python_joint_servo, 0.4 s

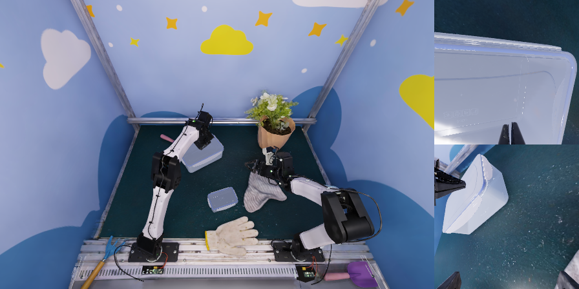R joints 11 87 38 13 -33 32, 363 -139 111, 57 66 -49, 19 -69 -70, 82. L joints -21 137 130 -60 0 -58, 516 100 102, 36 -15 -92, 56 -76 34, 0. Camera -124 52 876, 64 -1 -77, 0 -100 1
right.servo_j([0.195, 1.513, 0.666, 0.232, -0.578, 0.559])
right.gripper.move(0.082)
left.servo_j([-0.372, 2.387, 2.270, -1.046, 0.009, -1.015])
left.gripper.move(0.000)

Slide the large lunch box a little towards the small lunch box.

right.servo_j([0.209, 1.730, 0.811, 0.374, -0.815, 0.768])
right.gripper.move(0.080)
left.servo_j([-0.410, 2.257, 1.988, -1.117, 0.014, -1.030])
